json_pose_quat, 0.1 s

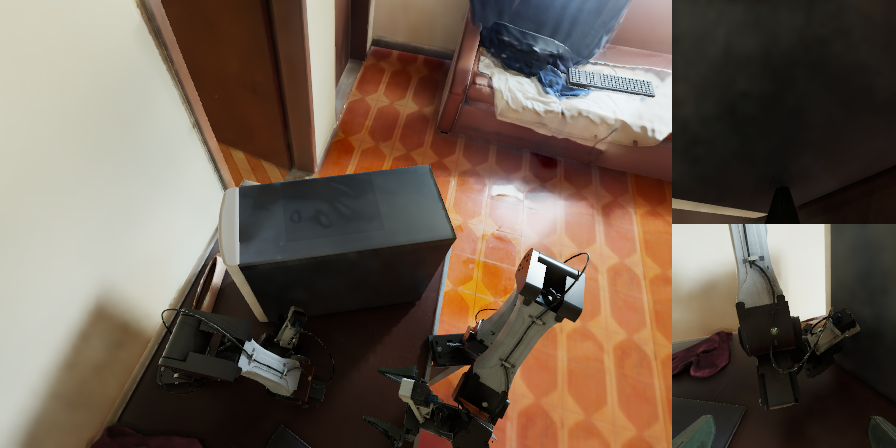R -110 -69 197, 41 91 -8, 90 -42 -13, 92. L 94 141 59, 92 5 -39, -16 -86 -49, 0. Camera -188 18 983, 52 -4 -85, -7 -100 0
{"right": {"position": [-0.110, -0.069, 0.197], "rotation": [0.403, -0.641, -0.359, -0.546], "gripper": 0.092}, "left": {"position": [0.094, 0.141, 0.059], "rotation": [0.167, -0.808, 0.207, -0.526], "gripper": 0.000}}

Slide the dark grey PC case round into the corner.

{"right": {"position": [-0.110, -0.069, 0.198]}, "left": {"position": [0.120, 0.145, 0.076], "rotation": [0.181, -0.772, 0.213, -0.571]}}
